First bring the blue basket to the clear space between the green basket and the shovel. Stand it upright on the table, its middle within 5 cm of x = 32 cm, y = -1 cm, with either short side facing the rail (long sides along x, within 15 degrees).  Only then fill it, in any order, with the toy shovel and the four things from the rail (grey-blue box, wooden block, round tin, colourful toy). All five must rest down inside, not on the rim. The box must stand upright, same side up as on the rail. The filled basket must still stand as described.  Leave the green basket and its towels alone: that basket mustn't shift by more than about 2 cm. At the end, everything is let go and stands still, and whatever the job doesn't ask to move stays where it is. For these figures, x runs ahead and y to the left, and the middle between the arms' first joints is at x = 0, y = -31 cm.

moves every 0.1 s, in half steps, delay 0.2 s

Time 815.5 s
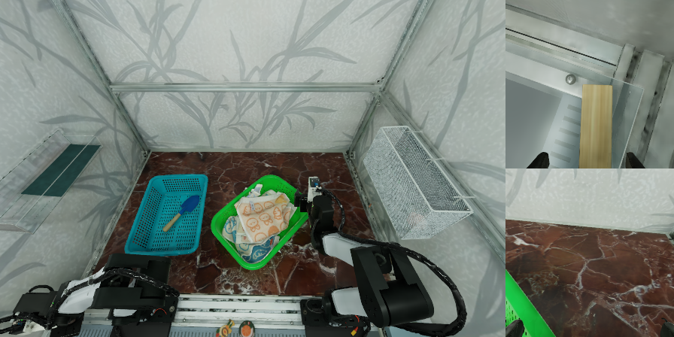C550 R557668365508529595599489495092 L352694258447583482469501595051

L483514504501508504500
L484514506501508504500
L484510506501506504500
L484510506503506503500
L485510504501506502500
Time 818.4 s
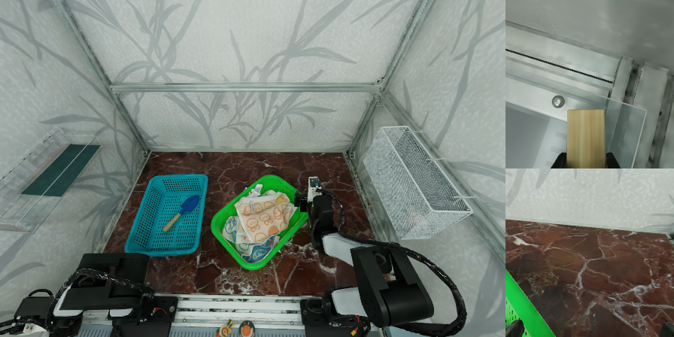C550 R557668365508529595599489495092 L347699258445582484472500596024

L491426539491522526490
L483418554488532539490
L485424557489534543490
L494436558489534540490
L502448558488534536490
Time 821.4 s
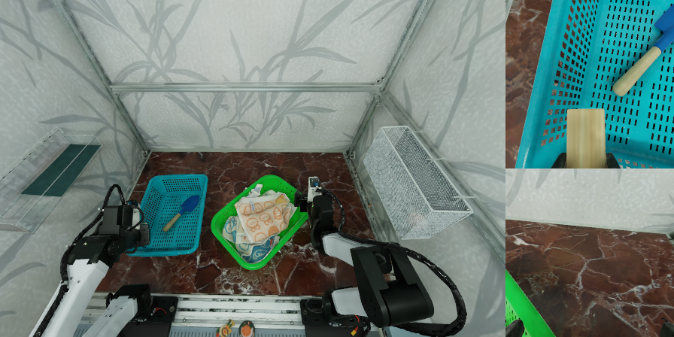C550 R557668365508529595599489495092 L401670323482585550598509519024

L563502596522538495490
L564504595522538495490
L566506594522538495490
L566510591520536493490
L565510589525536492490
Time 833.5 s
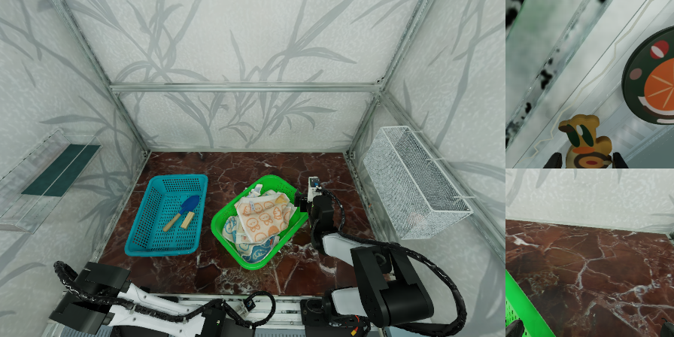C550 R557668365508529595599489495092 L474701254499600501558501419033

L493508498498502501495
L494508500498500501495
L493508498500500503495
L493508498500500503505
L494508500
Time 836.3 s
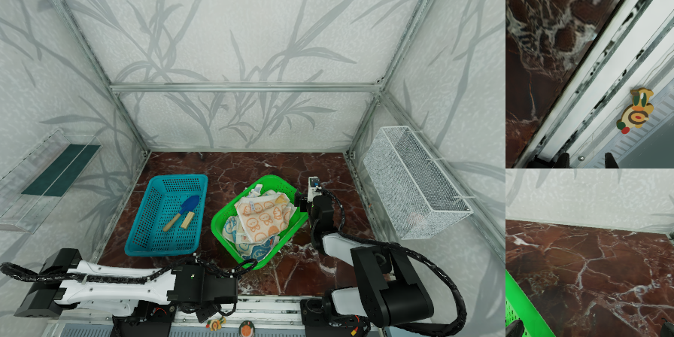C550 R557668365508529595599489495092 L463684272498600500553501415022

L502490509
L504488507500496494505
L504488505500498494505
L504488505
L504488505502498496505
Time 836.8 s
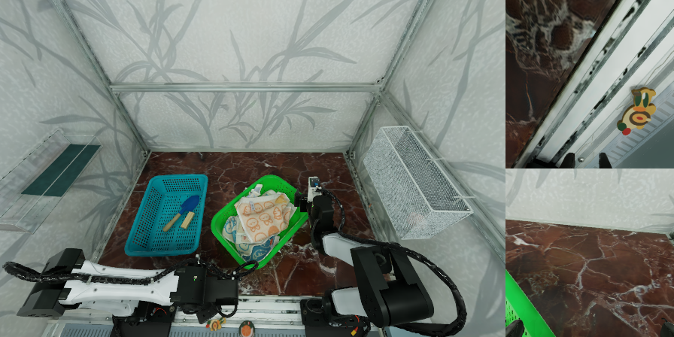C550 R557668365508529595599489495092 L463686270496600500552502415014

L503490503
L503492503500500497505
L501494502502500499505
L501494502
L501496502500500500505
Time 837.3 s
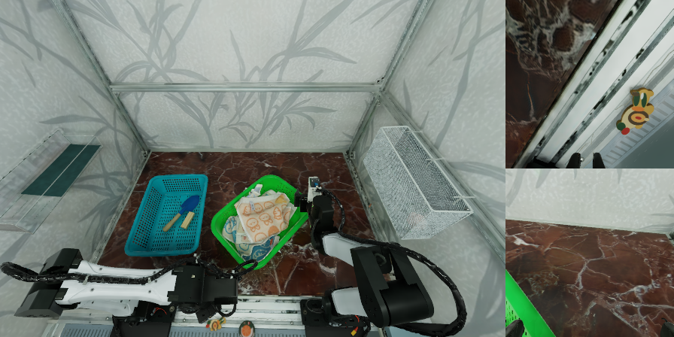C550 R557668365508529595599489495092 L463685271498600500553501415007

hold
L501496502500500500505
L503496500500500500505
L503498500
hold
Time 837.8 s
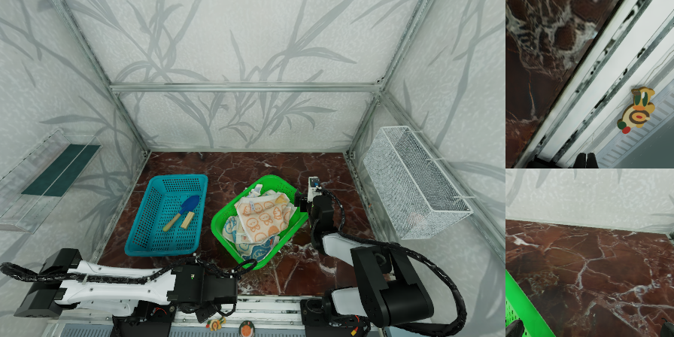C550 R557668365508529595599489495092 L463684271497600500553501415000

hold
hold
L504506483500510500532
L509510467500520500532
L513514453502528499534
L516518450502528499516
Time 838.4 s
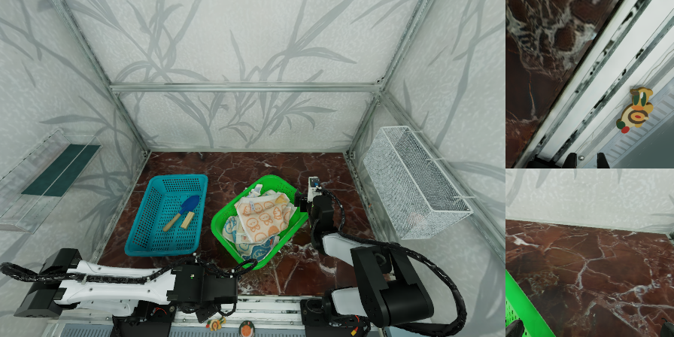C550 R557668365508529595599489495092 L463684270498600500552501414022

L515518459500524497509
L515516469500520497500
L514514473500516497516
L512514477502516499515
L510514478502514499508
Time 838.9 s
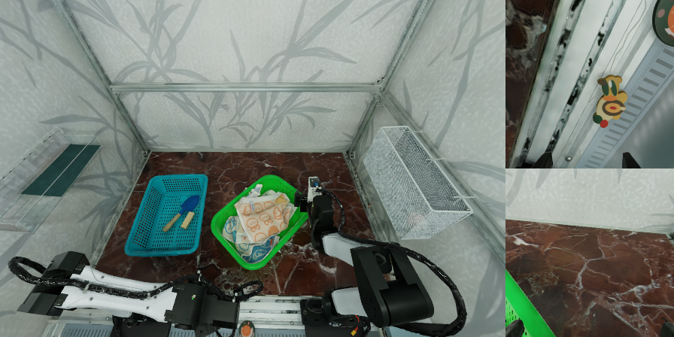C550 R557668365508529595599489495092 L464686262498600500538501408050

L512512480502514499500
L512512480500514497500
L512510480500512497500
L511508485500508497500
L508508491502506499500
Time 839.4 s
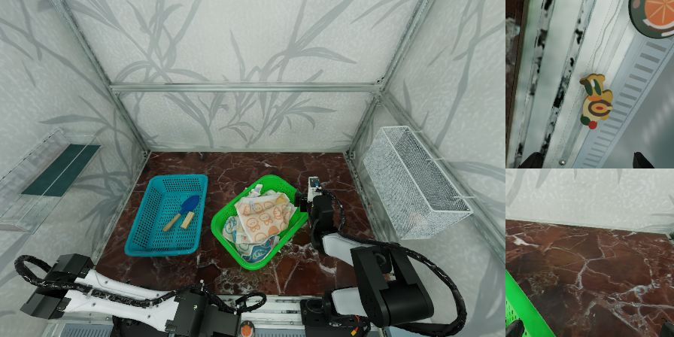C550 R557668365508529595599489495092 L465687259498600501531501405061

L508506494
L508506494
L508506494
L506506495
L505506496
L504504499
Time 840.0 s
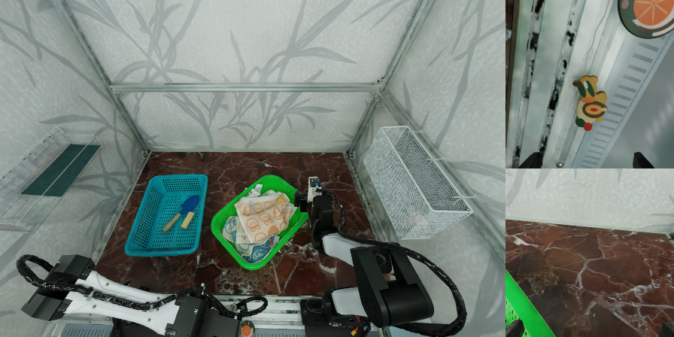C550 R557668365508529595599489495092 L466688257498600501529502404061

L503502500
hold
hold
hold
L496520501498498501500
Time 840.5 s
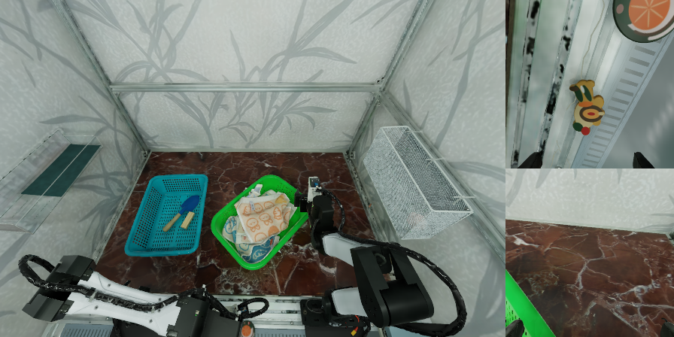C550 R557668365508529595599489495092 L466688257499600501528502404061

L493538504
L490538503
L486544502498498504500
L493540501
L491542502
L491540502
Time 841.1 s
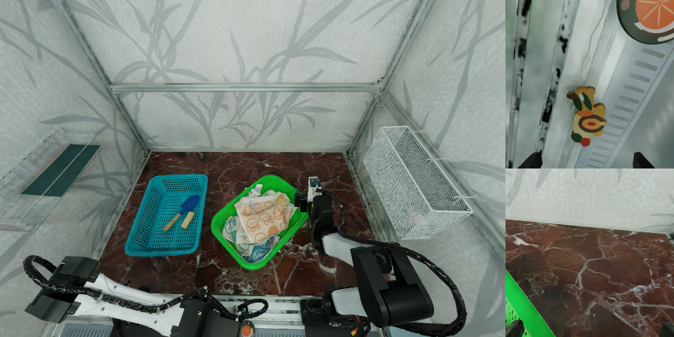C550 R557668365508529595599489495092 L466693257499600501528502404061

L491534502
L491528502
L491526502
L488524502
L487526503
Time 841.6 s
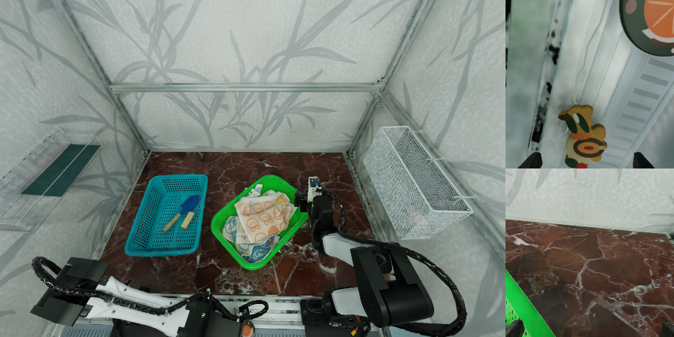C550 R557668365508529595599489495092 L467698257500600501528501404061

L485526504
L485520504
L487514503
L487510503498496504495
L485510504498496504495
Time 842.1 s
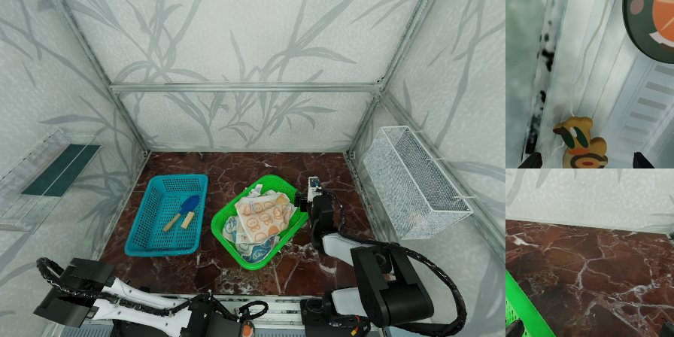C550 R557668365508529595599489495092 L467701257500600501528501404061

L485510504500496506490
L483510504500496506490
L484510503500496506490
L484510506500498506490
L484508503500498506490
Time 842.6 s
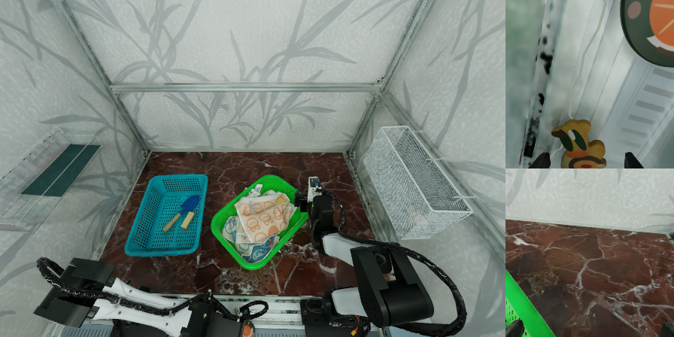C550 R557668365508529595599489495092 L467701257501600501528500404048

L484508503500498506490
L486508499500500506490
L486508499500500506490
L486508499500500506490
L486508499500500506495
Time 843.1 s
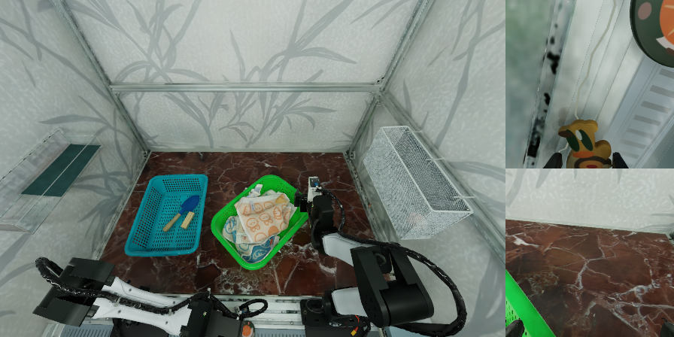C550 R557668365508529595599489495092 L467701257501600501529500404033

L486508499500500506495
L486508499500500506495
L486508499500500506505
L486508499
L486508499
L486508499
L486508499
L486508499
L486508499
L486508499
L486508499
L486508499
L486508499
L486508499
L486490502
L485470504
L477446519500502506500
L476424533
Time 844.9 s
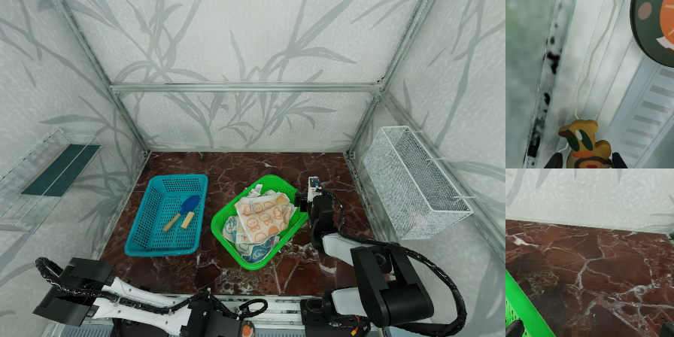C550 R557668365508529595599489495092 L467701258500600501529501404032

L482410544497506497500
L483408548496510495500
L476416552497514497500
L469422553497516500500
L467424554497518500500
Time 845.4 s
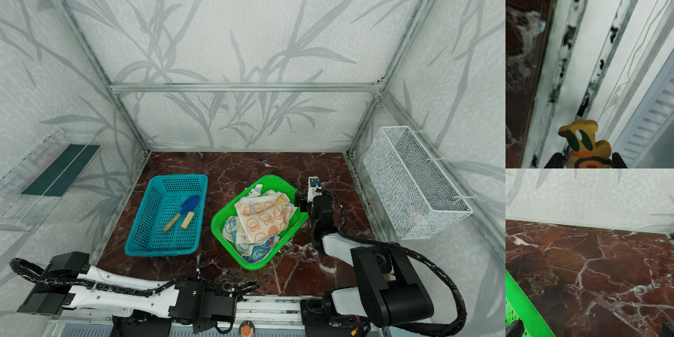C550 R557668365508529595599489495092 L461691267498600501531501405032

L468422555499518498500
L470422554499520496500
L468424555499520496500
L468426558500520497500
L468428561500520497500
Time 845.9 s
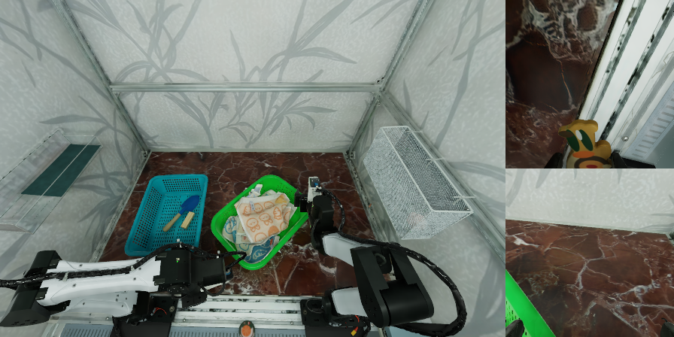C550 R557668365508529595599489495092 L454680279496600500529501404032

L468434564500522497500
L466438565502522496500
L466444568502524496500
L466450571503524495500
L465458574503524495500
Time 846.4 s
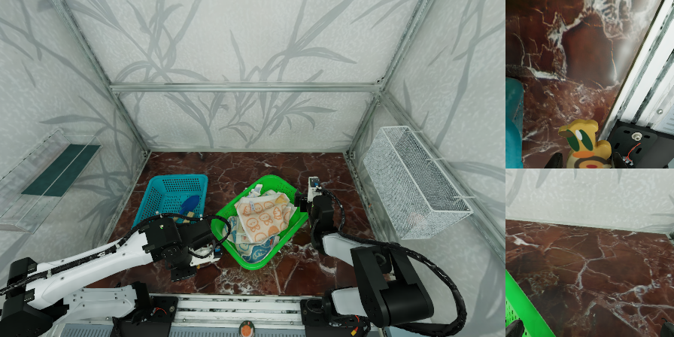C550 R557668365508529595599489495092 L446671293495600498526500404032

L467464575502524496500
L469472578502526496500
L470476580503526495500
L472482581506524495500
L473486586508524494500
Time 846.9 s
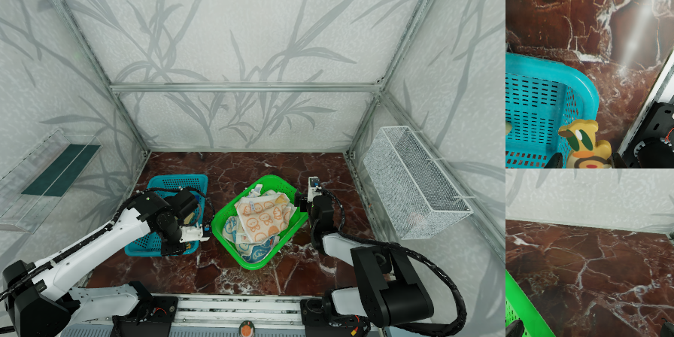C550 R557668365508529595599489495092 L437668308495600497522498403032

L475490592509522492500
L476492596510522494500
L476496596512522493500
L475496597512520493500
L472500597513520494500
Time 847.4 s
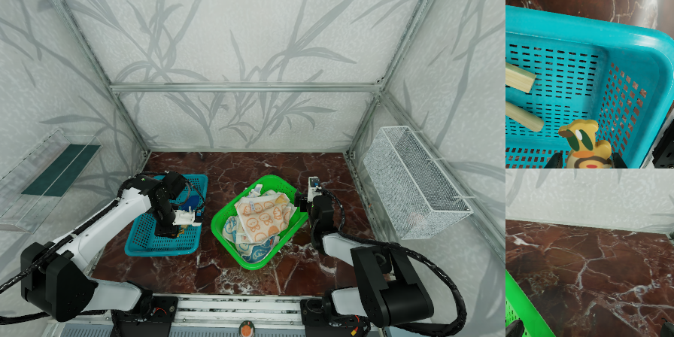C550 R557668365508529595599489495092 L428670322495600494516494402032

L473500598512518495500
L476502599512518495500
L474502600512518495500
L472504600512516495500
L470504598512516495500
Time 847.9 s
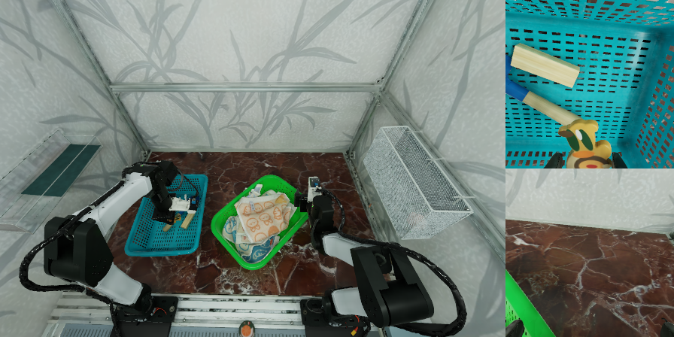C550 R557668365508529595599489495092 L420675338497600493511493401032

L470504598513516497500
L472504597513516497500
L471508595513516497500
L468510595512514495500
L468518590510514497500
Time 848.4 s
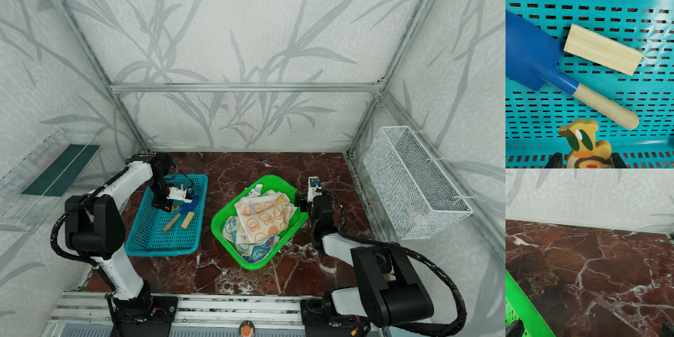C550 R557668365508529595599489495092 L413681353497600493506493400032

L471524587512512495500
L485512563510512497500
L493516550510510497500
L498516544513508497500
L498522544513508497500
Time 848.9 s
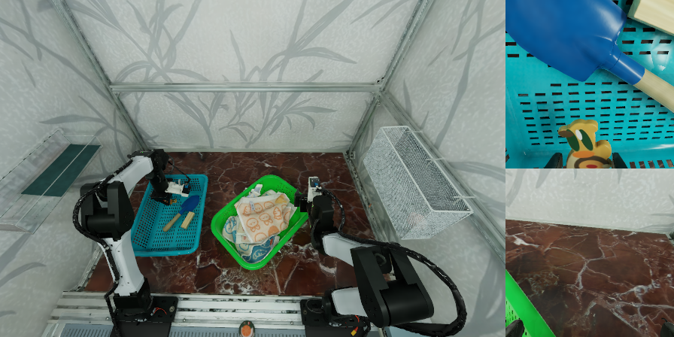C550 R557668365508529595599489495092 L406690365498600493501493400032

L498524538512506498500
L500524528509504498500
L504520520507504496500
L503516516506504498500
L503512516506504498500
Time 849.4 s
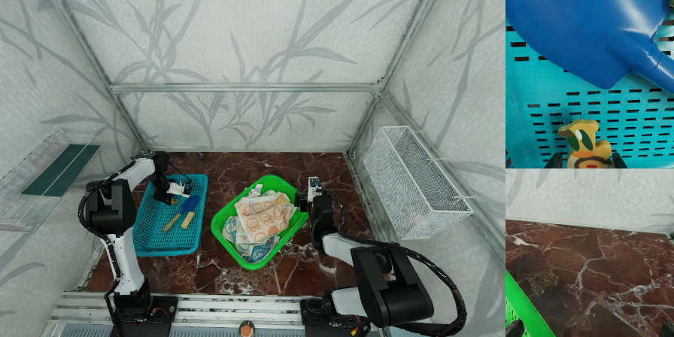C550 R557668365508529595599489495092 L405696369498600496499496400032

L503510516506502498500
L503512513506502498500
L505512512506502498500
L505508512
L504502515505502496500
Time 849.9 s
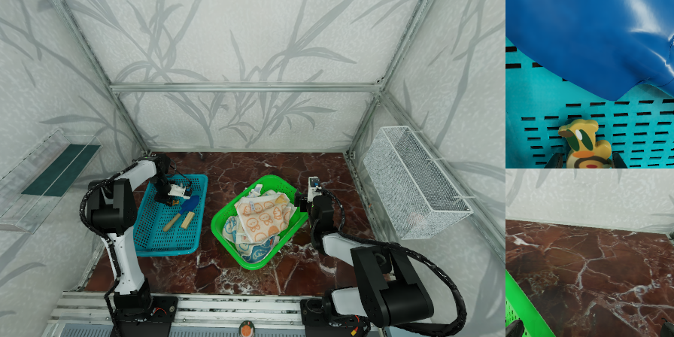C550 R557668365508529595599489495092 L404699369498600497499497400032

L504496515
L504494515
L504494515
L504494515503502497515
L504494515504502499515
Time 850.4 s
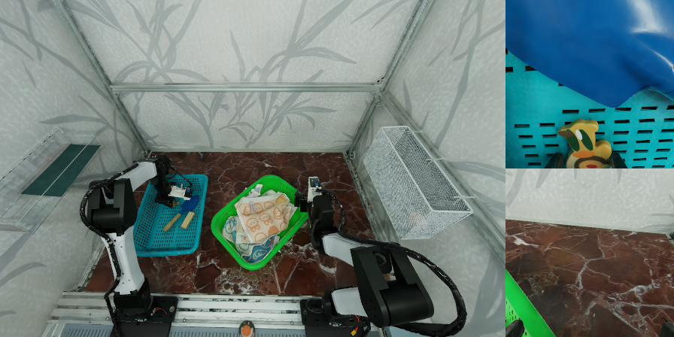C550 R557668365508529595599489495092 L404701369498600497499497400032

L506494513504502499511
L505494509
L505494509
L504494507
L504496505
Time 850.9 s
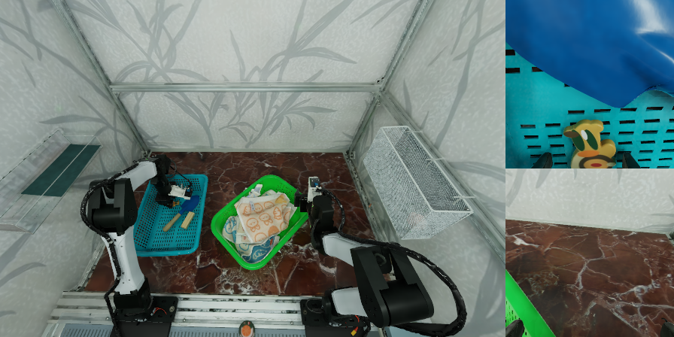C550 R557668365508529595599489495092 L404701370499600498498498400047

hold
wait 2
L500478500
L500460500
L506434492
L513416478
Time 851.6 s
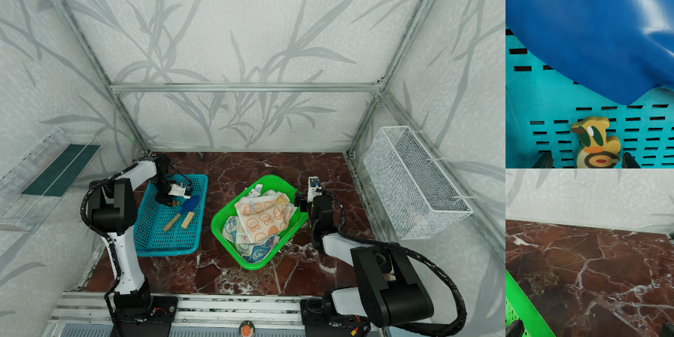C550 R557668365508529595599489495092 L404699372499600499498499400047

L524408457499500498500
L533400443
L541406431
L543426417500496497500
L544448406497494497500
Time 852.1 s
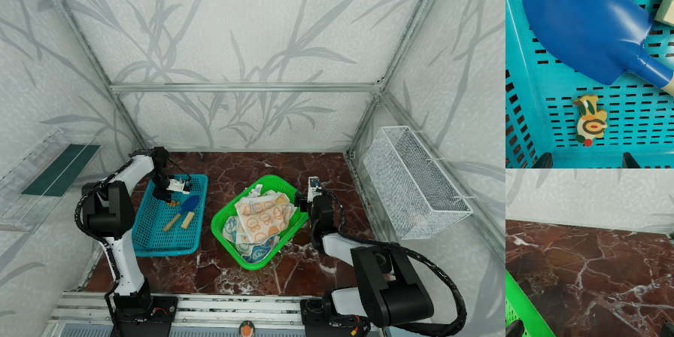C550 R557668365508529595599489495092 L408687369499600501496501400047

L542460404496494498500
L543462409499492498500
L546464412499492498500
L546466412499492498509
L546468412499492498509
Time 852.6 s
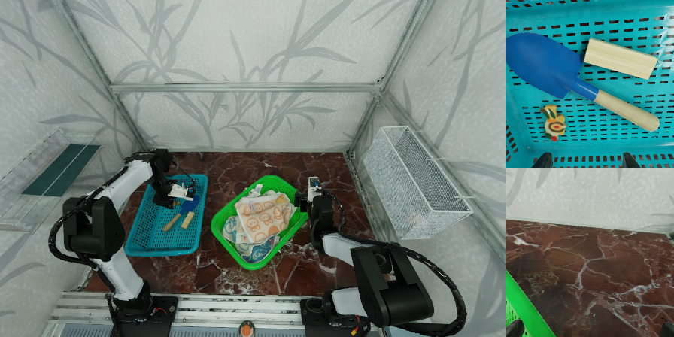C550 R557668365508529595599489495092 L417677355500600502495502400047

L546470412500492500513
L543472411498490501509
L544472413498490501513
L543474414497490503509
L540478414497490503513
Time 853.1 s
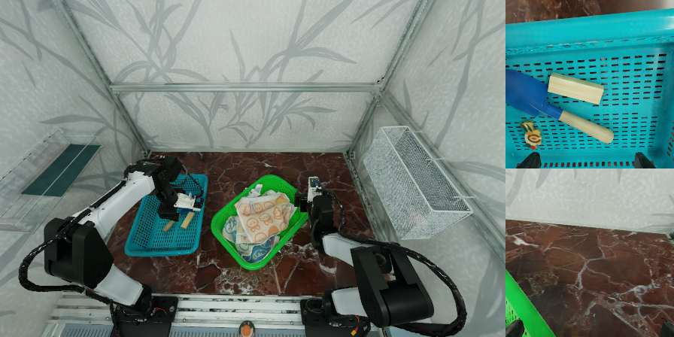C550 R557668365508529595599489495092 L429671341502600504494504400065

L538480415497488505509
L537484414497488505505
L536486415498488507500
L533490415498486507500
L530492417499486508500
